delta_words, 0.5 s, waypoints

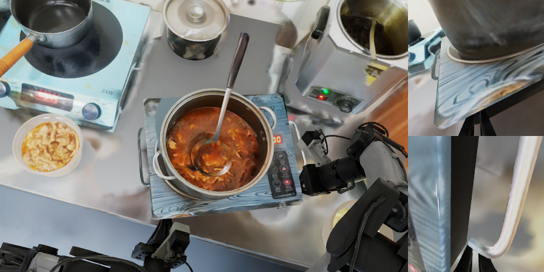R 346 835 237, -36 93 0, 91 36 20, 9. L 24 830 146, 13 23 96, 93 32 -20, 8. Camera 872, 12 91 39, 99 -13 0

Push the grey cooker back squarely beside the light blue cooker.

R left 24 up 14 near 18 tipnear 3 ccw 2 tipleft 8 open 1 L right 8 up 8 away 12 tipaway 4 ccw 2 tipright 2 open 1
